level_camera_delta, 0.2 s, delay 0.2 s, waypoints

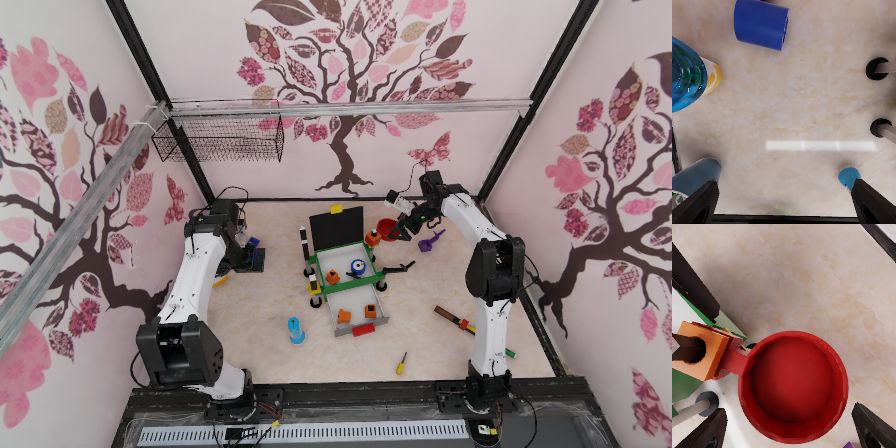R 199 744 609, -54 82 21, 49 10 87, 93. L -267 693 419, -2 98 20, 100 1 3, 94. Camera 888, -1 77 64, 100 1 0

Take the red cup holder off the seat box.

R497499504500500500501 L500500499500500500500
